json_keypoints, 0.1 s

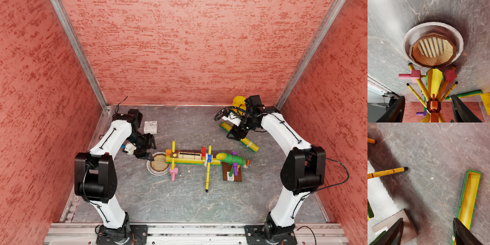R 417 -183 157, 27 40 -88, 83 -56 0, 61. L 310 198 133, -5 -45 -89, 100 -8 -2, 61. Camera -116 61 883, 63 -1 -77, 0 -100 1
{"right": {"points": [384.6, -230.8, 261.6, 383.9, -160.0, 156.6, 450.7, -205.6, 156.5]}, "left": {"points": [315.8, 251.6, 240.4, 350.0, 194.5, 132.7, 269.2, 201.2, 133.9]}}

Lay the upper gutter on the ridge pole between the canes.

{"right": {"points": [402.6, -258.4, 230.8, 406.6, -187.6, 125.8, 470.7, -237.9, 125.9]}, "left": {"points": [315.7, 251.6, 240.5, 349.8, 194.5, 132.7, 269.0, 201.2, 134.1]}}
